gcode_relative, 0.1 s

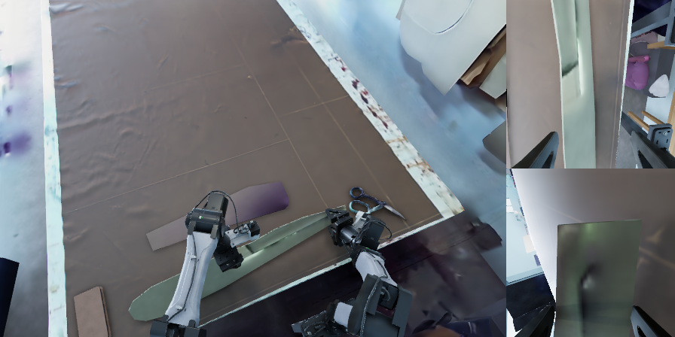R 301 -370 75, 83 9 -55, -55 -3 -84, 72. L 283 5 188, -19 -24 -95, -98 -6 21, 71. Camera 68 22 1063, 47 -18 -86, -36 -93 0

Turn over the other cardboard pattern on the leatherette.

T1 G91 G1 X-5.7 Y-0.5 Z-0.8 A0.8 B-1.8 C-0.4 S65.5
T2 G91 G1 X0.5 Y0.0 Z-6.7 A0.5 B0.7 C0.1 S70.4
